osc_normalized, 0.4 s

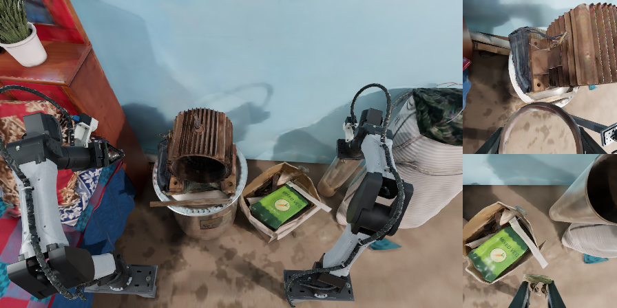R 421 -425 520, 34 -2 -94, -3 -100 1, 19. L 281 316 687, 49 -44 -75, -6 -88 47, 66. Camera -119 -26 1373, 52 0 -85, 3 -100 1

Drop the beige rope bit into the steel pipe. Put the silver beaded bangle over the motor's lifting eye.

[0.134, -0.189, 0.079, -0.016, -0.100, -0.119, 0.88, 0.138, -0.211, 0.084, 0.020, -0.243, -0.381, -0.19]
